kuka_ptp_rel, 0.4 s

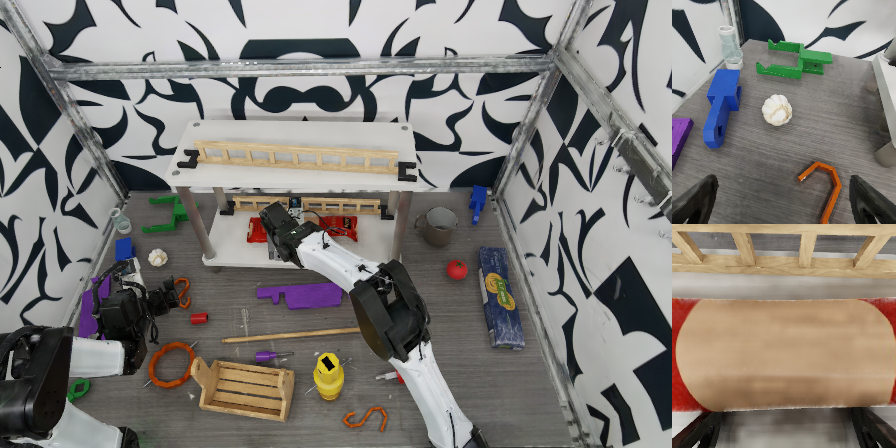R joints 39 135 113 -36 24 32, 489 12 79, 63 1 -78, 1 -100 0, 93. L joints 4 90 20 47 -6 -7, 379 357 76, 89 20 -40, 24 -97 6, 93. Camera -110 -83 889, 63 0 -77, -1 -100 -1

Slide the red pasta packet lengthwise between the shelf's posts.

R: PTP_REL {A1 -0.87, A2 3.74, A3 6.70, A4 -3.10, A5 -0.15, A6 -0.55}
